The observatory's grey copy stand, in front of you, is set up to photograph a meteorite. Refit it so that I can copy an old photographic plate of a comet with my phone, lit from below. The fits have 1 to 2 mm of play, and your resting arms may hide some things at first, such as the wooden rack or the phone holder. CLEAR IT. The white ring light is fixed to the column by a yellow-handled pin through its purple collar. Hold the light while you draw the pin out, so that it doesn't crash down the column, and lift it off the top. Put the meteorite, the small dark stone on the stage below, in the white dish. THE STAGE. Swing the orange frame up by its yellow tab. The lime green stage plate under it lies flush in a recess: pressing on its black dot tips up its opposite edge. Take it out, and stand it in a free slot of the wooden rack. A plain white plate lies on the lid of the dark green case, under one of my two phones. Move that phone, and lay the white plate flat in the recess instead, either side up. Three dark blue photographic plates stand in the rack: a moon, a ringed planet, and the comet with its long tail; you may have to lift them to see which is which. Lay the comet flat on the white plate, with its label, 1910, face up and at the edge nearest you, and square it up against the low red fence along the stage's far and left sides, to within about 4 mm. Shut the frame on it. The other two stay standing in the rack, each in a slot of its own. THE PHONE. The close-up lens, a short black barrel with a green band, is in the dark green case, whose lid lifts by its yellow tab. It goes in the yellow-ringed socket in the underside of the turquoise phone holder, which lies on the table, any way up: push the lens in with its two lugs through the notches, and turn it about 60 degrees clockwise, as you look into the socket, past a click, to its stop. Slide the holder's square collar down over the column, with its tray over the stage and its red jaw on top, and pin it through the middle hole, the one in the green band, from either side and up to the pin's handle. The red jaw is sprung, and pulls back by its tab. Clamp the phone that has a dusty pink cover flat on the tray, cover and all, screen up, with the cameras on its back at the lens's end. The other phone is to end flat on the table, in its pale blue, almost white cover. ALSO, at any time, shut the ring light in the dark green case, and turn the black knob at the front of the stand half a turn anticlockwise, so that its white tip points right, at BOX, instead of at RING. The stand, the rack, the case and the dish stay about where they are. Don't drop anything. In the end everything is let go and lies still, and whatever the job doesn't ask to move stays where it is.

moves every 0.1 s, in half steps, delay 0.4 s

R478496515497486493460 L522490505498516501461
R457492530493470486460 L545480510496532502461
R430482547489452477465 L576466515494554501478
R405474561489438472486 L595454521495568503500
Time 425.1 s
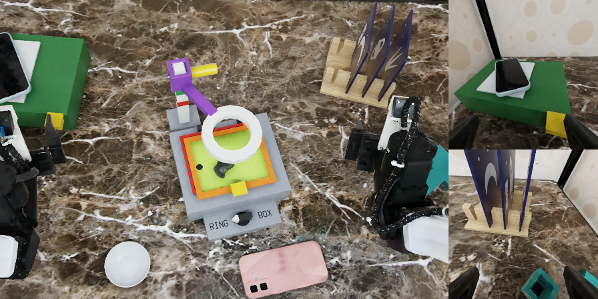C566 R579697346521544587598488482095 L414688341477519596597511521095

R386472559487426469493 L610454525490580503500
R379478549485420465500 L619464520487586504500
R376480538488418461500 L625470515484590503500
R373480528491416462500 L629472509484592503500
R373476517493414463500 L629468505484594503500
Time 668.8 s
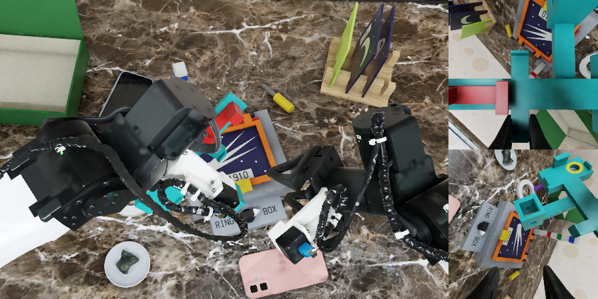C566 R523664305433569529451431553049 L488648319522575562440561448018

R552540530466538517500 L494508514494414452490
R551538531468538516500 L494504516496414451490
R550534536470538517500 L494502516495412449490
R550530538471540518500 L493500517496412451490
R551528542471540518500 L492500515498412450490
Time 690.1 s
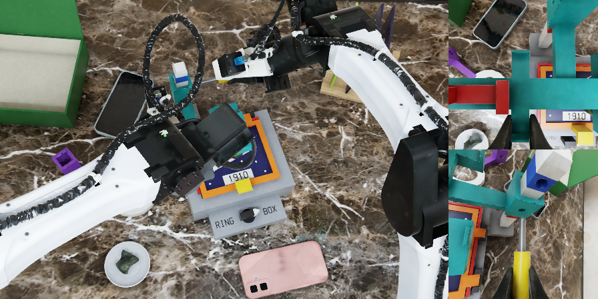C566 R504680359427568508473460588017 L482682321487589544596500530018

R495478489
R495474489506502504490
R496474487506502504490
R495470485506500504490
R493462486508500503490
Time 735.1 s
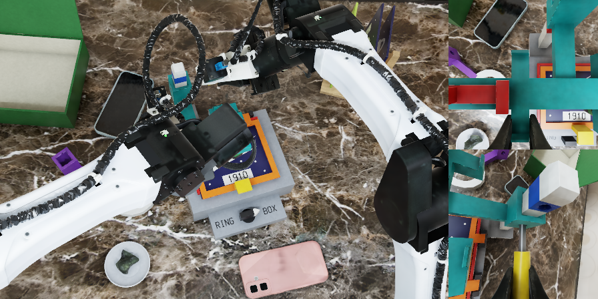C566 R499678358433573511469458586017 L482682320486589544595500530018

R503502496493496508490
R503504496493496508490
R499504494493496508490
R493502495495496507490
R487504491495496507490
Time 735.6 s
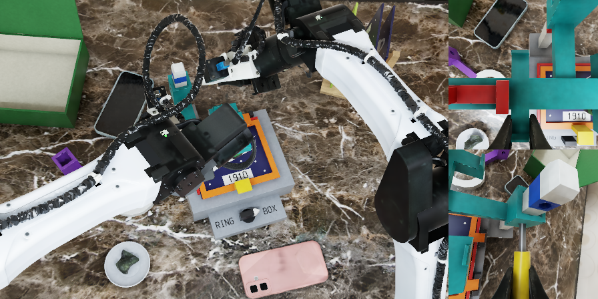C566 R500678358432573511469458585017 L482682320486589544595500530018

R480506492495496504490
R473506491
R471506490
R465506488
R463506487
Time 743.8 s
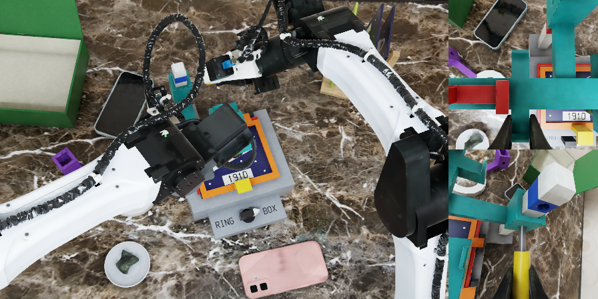C566 R499678358427568507470458586017 L482681321486589544596500530018

R500504504
R500504504
R502504504
R502504504
R502504504
R502504504
R501504502
R501504502
R501504502
R502504504
R501504502
R501504502
R501504502
R501504502
R501504502
hold
R501504502
hold
R501504502
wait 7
R498504501
hold
R496504500
R493504499
R490504498
R488502497
R487504495
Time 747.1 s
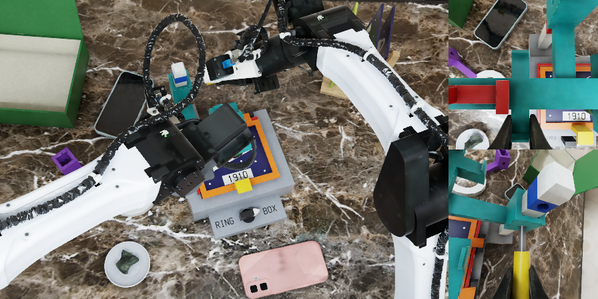C566 R498679358426567507470458586017 L482681321486589544596500530018

R485504496
R484504494
R485504496
R485504496
R485502496
R482502495
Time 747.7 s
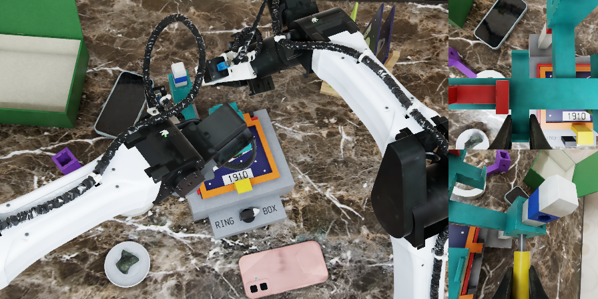C566 R496679358426567506469457585017 L482681321486589544596500530018

R480502496
R478502495
R478502495
R478502495
R479502497
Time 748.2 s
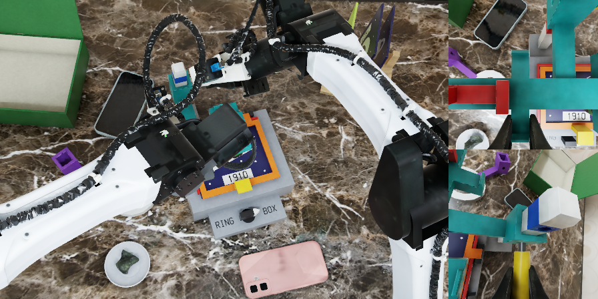C566 R494679357426567506469458585017 L482681321486589544596500530018

R481502498
R484502499
R486502498
R486502498
R487502500
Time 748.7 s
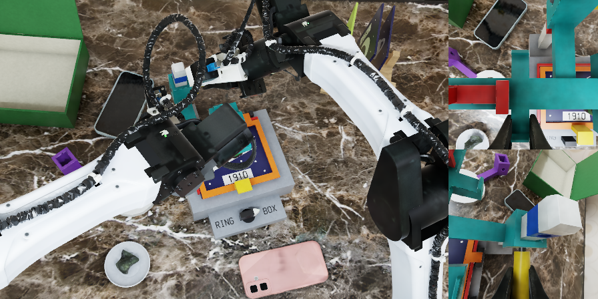C566 R493679356426567506470459586017 L482681321486589544596500530018

R489502501
R492502502
R492502502
R492502502502500499514 L501502497
R492502502502500499508 L501504497
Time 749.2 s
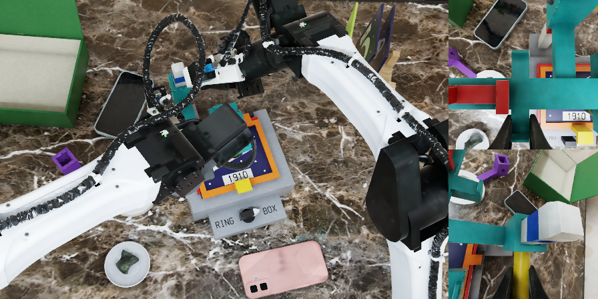C566 R492679356427568507470459586017 L482681321486589544595500530018

R492502502502500499507 L499506498
R506504504 L499508498
R515504508497504499513 L501510497
R514504506497504499513 L499514498
R513502505497504499508 L499514498498500501514
R511502504 L499514498498500501506
R508502503 L499514498498500501505
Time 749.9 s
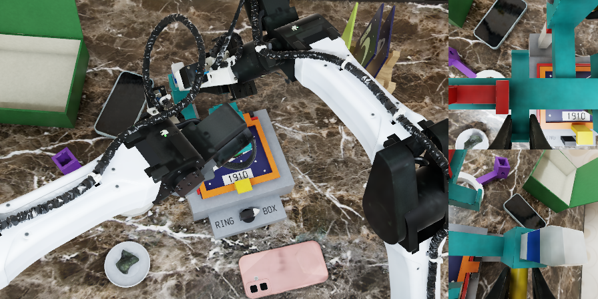C566 R489678355426567507468457585028 L482681321486589544595500530018

R507502501 L489520486493500508500
R504502498 L487522482491500509500
R501502497 L485522483491500509500
R500502496 L486522485491500509500
R506498495 L486522485490500507511
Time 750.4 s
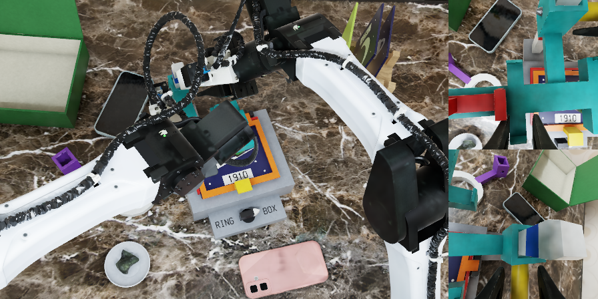C566 R490679356427567507469457585037 L484680323489587547595496530025

R511492495 L488520484490500507511
R517486494 L488514479490500507507
R522480494 L491504478490500507500
R528468493 L491494476492500506500
R531454492 L492486475492500506500
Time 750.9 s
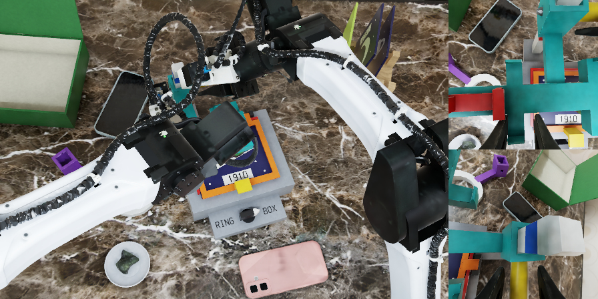C566 R490679356427568507470458585037 L484681323489587547595496530032

R533444491505496502500 L498470472493500503500
R532432489507494505500 L501456470
R519428489510494506500 L503452470
R507432488511494508500 L498452468
R499438489512494507500 L492464475
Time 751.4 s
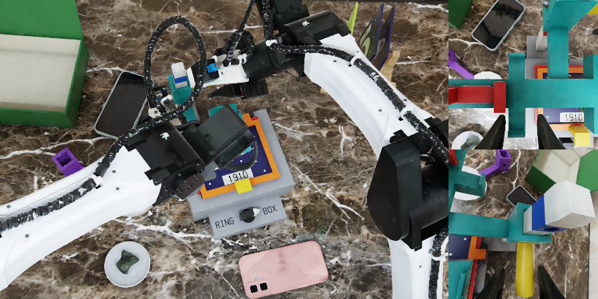C566 R495680356429570506470463588037 L483681321487588546596499530035

R496444491512494507500 L489474481
R496446491512494507500 L489484486
R494446492512494507500 L489484487
R495452494511494508500 L492484488
R496466495507496505500 L493484490
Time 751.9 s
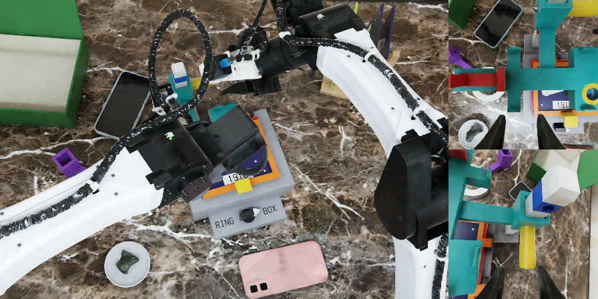C566 R499678356429571505471464589037 L485675318488588545596499529035

R496488497 L496484491
R497504499 L497488495
R500508500 L500494496
R498508501
R498508501
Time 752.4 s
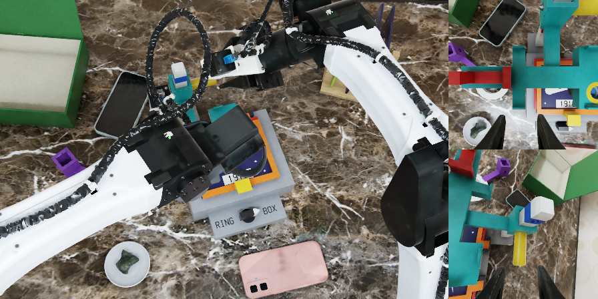C566 R499671355427568508470458586037 L484674317486589544595500530035

R498508501 L502504499
R498508501
R498508501
R498508501
R498506501
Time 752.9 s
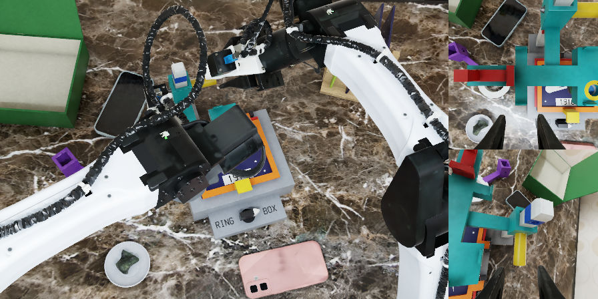C566 R499670355427568507470458586037 L483673316486589544595500530035

R498506501
R498506501
R498506501
R499506503
R499506503
R501506502
R501506502
R501506502
R501506502
R501504502
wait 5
R524480504496514500540 L519496489498516501540
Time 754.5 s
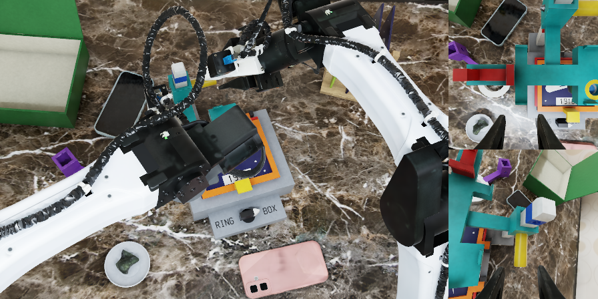C566 R499671355427568507470458586038 L483673316486589544595500530035

R546460507493526499540 L538494477497534504540
R580438510487544500538 L561496462494558505540
R610414507485560501518 L578498454491572504520
R634402497483572502510 L587506449489582505511
R641404490480580505500 L593514449489588505500
R639426480478584509500 L596524447489590505500
R637448476476586509500 L598536446488592508500
